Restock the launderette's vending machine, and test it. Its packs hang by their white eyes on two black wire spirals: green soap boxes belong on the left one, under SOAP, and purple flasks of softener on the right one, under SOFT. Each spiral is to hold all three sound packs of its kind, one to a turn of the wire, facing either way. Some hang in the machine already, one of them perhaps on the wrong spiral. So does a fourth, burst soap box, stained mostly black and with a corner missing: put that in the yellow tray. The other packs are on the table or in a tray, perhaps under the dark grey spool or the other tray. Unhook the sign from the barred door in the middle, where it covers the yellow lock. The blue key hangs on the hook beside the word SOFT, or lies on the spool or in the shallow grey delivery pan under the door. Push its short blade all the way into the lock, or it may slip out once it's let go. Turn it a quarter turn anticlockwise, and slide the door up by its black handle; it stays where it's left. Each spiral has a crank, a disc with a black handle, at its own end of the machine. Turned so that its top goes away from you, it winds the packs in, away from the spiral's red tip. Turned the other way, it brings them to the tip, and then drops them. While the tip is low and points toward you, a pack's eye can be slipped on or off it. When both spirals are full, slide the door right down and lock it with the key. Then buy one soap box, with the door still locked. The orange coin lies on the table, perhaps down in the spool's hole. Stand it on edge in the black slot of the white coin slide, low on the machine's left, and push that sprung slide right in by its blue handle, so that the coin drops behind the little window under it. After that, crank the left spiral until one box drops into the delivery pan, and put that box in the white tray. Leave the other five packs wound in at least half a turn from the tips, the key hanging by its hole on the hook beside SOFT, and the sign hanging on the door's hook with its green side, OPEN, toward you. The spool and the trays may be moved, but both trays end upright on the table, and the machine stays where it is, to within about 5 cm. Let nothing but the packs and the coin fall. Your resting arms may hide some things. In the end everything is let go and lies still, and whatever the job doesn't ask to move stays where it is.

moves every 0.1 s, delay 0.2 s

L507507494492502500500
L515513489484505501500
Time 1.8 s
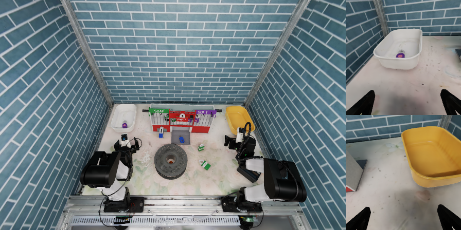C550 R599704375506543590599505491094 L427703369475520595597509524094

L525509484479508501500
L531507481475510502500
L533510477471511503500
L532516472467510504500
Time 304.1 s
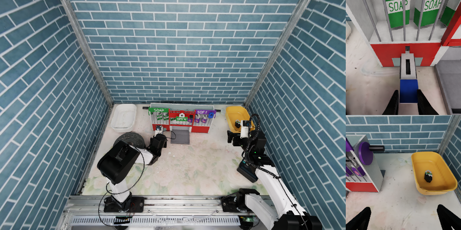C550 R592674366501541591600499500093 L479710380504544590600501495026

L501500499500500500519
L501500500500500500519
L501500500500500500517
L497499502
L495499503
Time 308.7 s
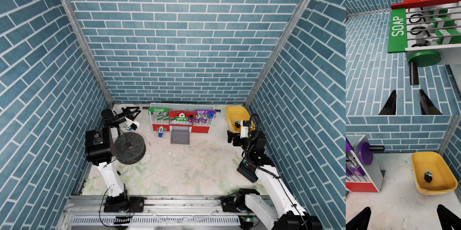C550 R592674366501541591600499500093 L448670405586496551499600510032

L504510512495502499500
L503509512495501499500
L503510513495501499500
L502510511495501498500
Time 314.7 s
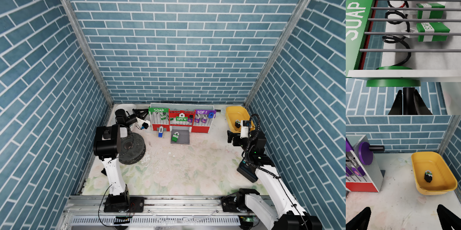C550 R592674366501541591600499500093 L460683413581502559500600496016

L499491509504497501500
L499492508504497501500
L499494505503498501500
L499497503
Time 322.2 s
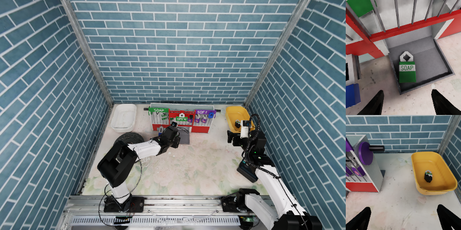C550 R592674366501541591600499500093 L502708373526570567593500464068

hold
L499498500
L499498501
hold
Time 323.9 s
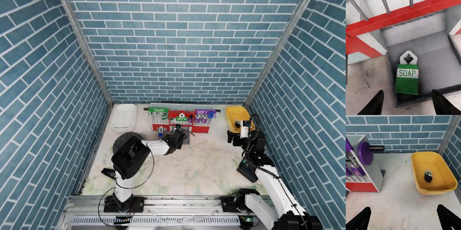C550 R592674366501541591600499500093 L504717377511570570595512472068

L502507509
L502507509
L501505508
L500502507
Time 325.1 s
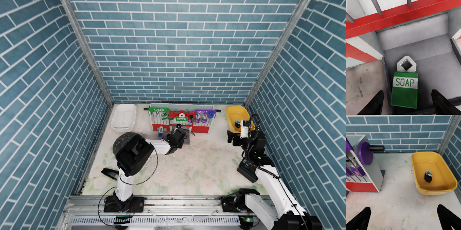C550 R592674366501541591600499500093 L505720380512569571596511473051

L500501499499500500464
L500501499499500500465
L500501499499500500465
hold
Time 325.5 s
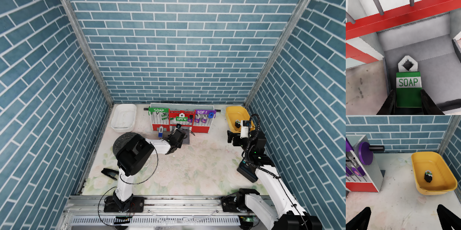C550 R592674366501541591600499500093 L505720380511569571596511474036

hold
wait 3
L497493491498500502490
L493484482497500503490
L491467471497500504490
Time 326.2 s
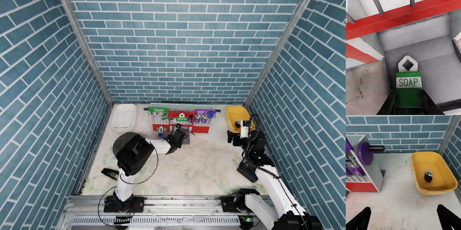C550 R592674366501541591600499500093 L505720380511569571596511474036

L490450461497500504490
L491435459500501501490
L489433460502500499490
L473452475502498499490
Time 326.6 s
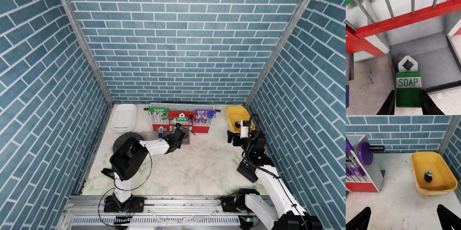C550 R592674366501541591600499500093 L504708372511572569595511472036

L459472489501497500490
L454488497500497500490
L450497501
L455496501500501500490
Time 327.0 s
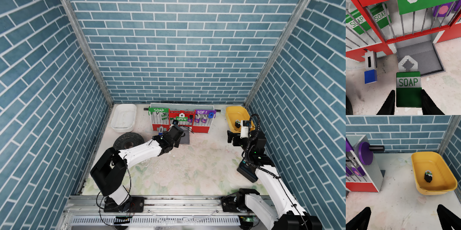C550 R592674366501541591600499500093 L494695369511570571597508477036

L458493501501502500490
L473492500502503499490
L474491501502504499490
L472492502502504499490
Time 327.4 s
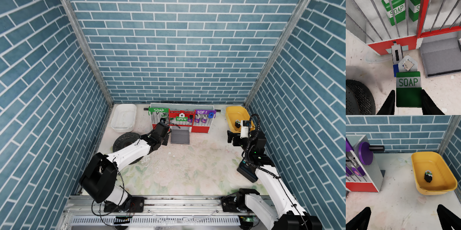C550 R592674366501541591600499500093 L480694371508571570598507481036

L462492504502502499490
L473492502503503499490
L475492502503504499490
L473493503503504499490
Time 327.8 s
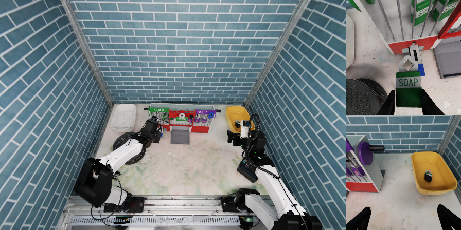C550 R592674366501541591600499500093 L468693373507571570599506484036

L465491506503503499490
L473491505504503500490
L478492507504504500490
L477492510504504500490
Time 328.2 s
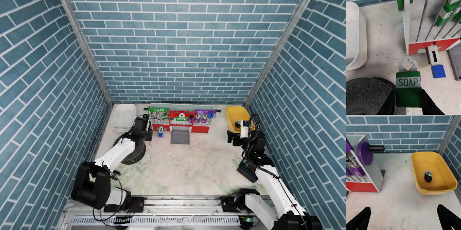C550 R592674366501541591600499500093 L456693376506572569599505486036

L469492515505503500490
L475491515505502500490
L479492521506503500490
L480490527506503500490
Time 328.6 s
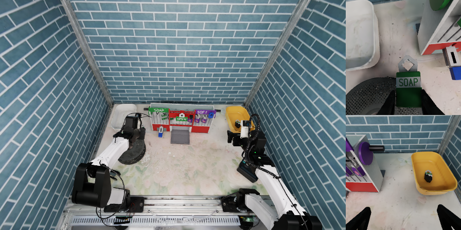C550 R592674366501541591600499500093 L446694378504573568599505490036

L473490533507502500490
L479489528507502500490
L481490529507503500490
L482492532507503500490
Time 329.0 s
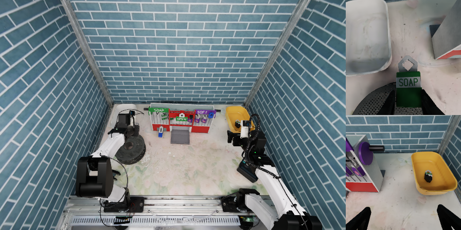C550 R592674366501541591600499500093 L436695385503573568600503493036

L476494538506501500490
L482493531506501501490
L483493531506501501490
L482493533507502501490
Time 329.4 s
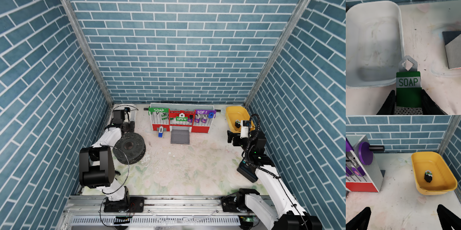C550 R592674366501541591600499500093 L428697393501573568600502496036

L476495539506501500490
L481495531506501501490
L484496531506501501490
L486498533506502501490
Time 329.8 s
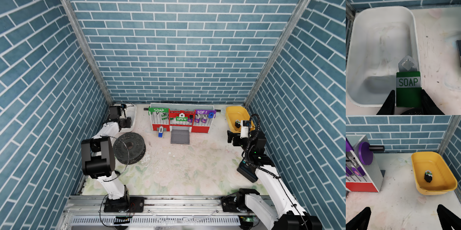C550 R592674366501541591600499500093 L420699401500573568600502499036

L481500541506501501490
L484499532506501501490
L486503531506502501490
L489505533507502501490
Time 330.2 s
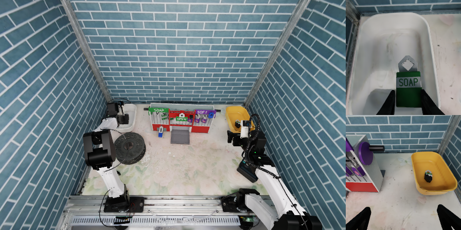C550 R592674366501541591600499500093 L415703411498573568600501501036

L487509540508502502490
L491506531507502502490
L495508520506503502490
L499507514507503502490
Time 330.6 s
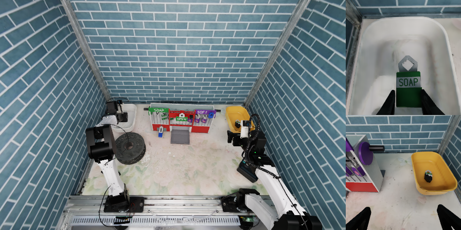C550 R592674366501541591600499500093 L410709419498573569600501502036

L500508514508503502490
L500511512507503502490
L501511508505503501490
L502511504503503501490
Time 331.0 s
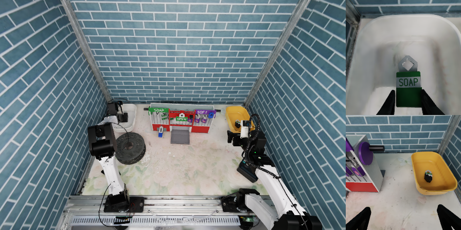C550 R592674366501541591600499500093 L410713421497571571600502502036

L502509502503503501490
L503509501503503501490
L503510501502503501490
L503511500502503501490
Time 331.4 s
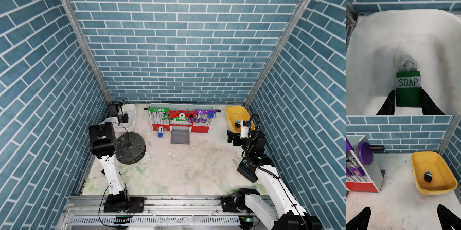C550 R592674366501541591600499500093 L409716422497570571600501502036

L503511500501503501490
L504507500502503501490
L503504501502503501490
L503502501503503501490
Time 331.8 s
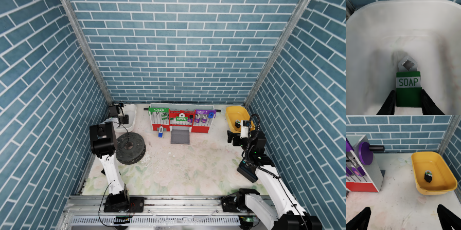C550 R592674366501541591600499500093 L409719421498571570600501502036

L503502501503503501490
L503502501503503501490
L503501501502503501490
L503500501502502501490
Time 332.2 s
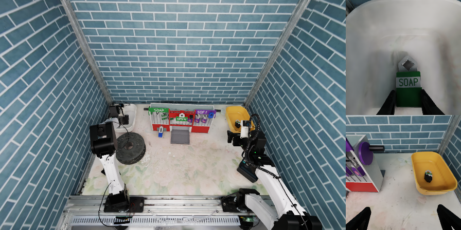C550 R592674366501541591600499500093 L410719421498571571600501502036

L502499502
hold
hold
hold
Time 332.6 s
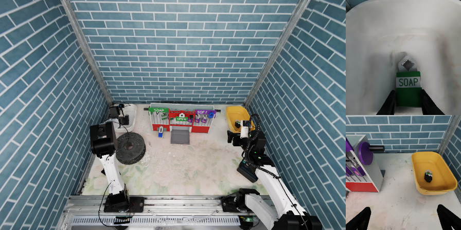C550 R592674366501541591600499500093 L410720422498570572600502500036

hold
hold
L501501499499500499514
L501501500500500499514
L501501499500500500513
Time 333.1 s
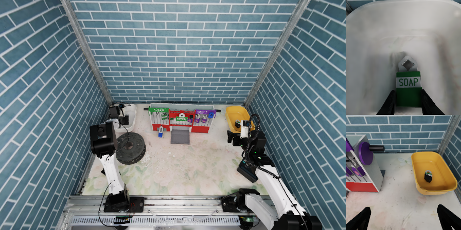C550 R592674366501541591600499500093 L410719422498570572600502500036

hold
hold
hold
L501489496497500499500
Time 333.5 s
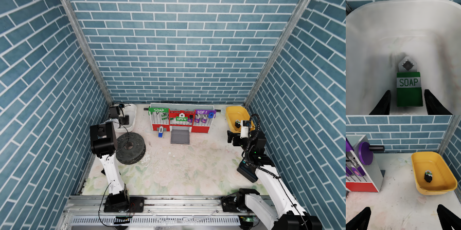C550 R592674366501541591600499500093 L410719422499569572600502500048

L502477493495500499500
L502453493496500499500
L501425498
L500426501503500500540
L506425489511500502540
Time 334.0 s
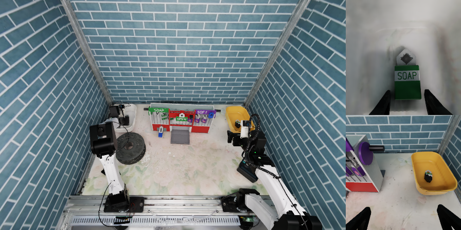C550 R592674366501541591600499500093 L411717419500574567600500500048

L515436472514500502526
L520453459513500501506
L519456463514499501500
L518458470515499501500
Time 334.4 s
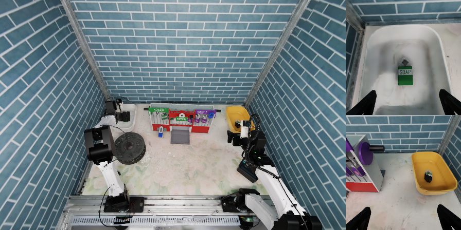C550 R592674366501541591600499500093 L413701412499569572600502500092

L513465481513499501500
L512467480512499501500
L512469476512499500500
L516470467511499500500
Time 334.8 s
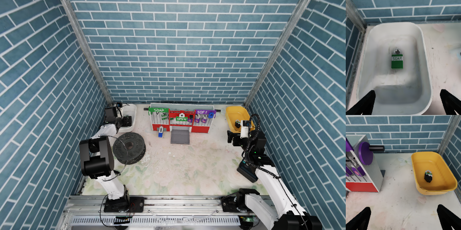C550 R592674366501541591600499500093 L419694401499562578600502499092

L512470475510498500500
L512469476511498501500
L512472474511498501500
L515476465510498500500
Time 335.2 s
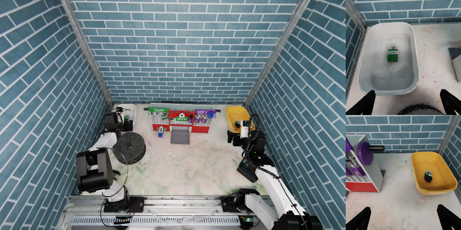C550 R592674366501541591600499500093 L423690392500557582600501499092

L510476474509497500500
L510474475509497501500
L509477474509497501500
L511481470508497501500
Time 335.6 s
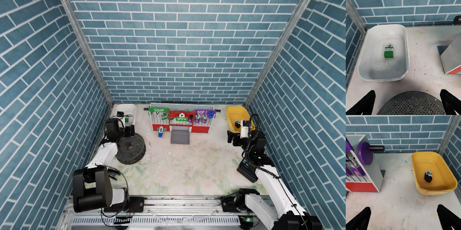C550 R592674366501541591600499500093 L428686382501552585600501498092

L509482473507497500500
L504486483505496500500
L502490485503496500500
L502494486502497499500
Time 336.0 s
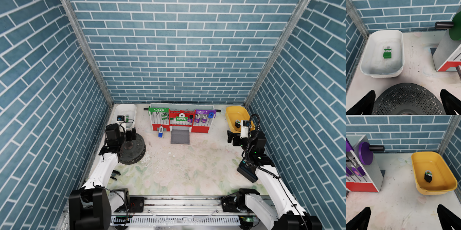C550 R592674366501541591600499500093 L432680373500544590600502498092

L503494485502498499500
L503493486503498499500
L503493488502498500500
L503494489
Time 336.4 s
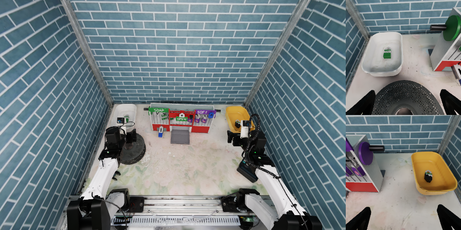C550 R592674366501541591600499500093 L434679370501542591600502499092

L502494489501497500500
L501495489502497500500
L500497490501497500500
L498498493
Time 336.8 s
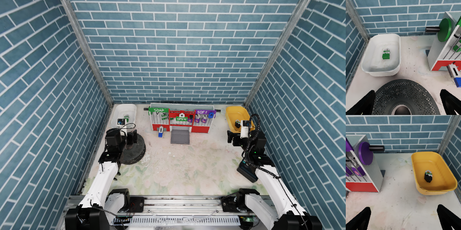C550 R592674366501541591600499500093 L436677368501540591600502498092

L498498496
L497498497
L497498497
L497497497
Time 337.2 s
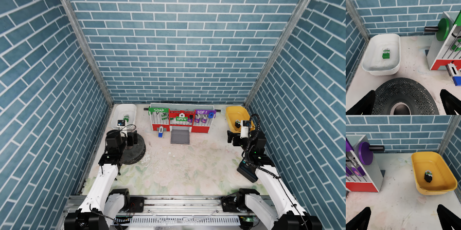C550 R592674366501541591600499500093 L436677367501540592600502498092

L498497497
L499498498
hold
hold
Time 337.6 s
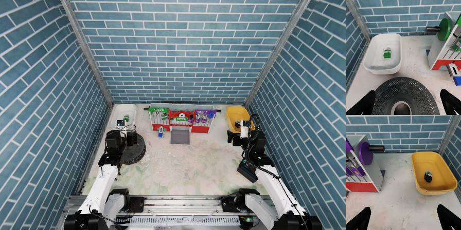C550 R592674366501541591600499500093 L435677366499540592600502500092

hold
hold
hold
hold
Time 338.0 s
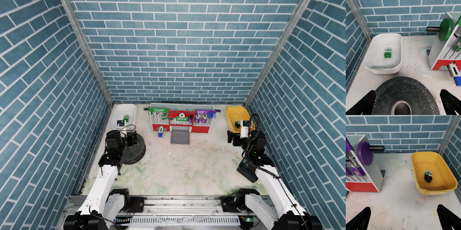C550 R592674366501541591600499500093 L435677366499540591600502501092

hold
hold
hold
hold
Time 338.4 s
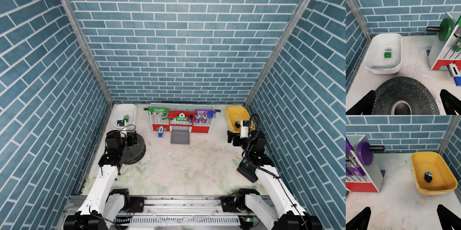C550 R592674366501541591600499500093 L435677366499540591600502501092

hold
hold
hold
hold
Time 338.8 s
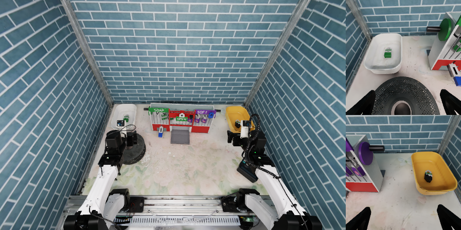C550 R592674366501541591600499500093 L435677366499540591600502501092

done
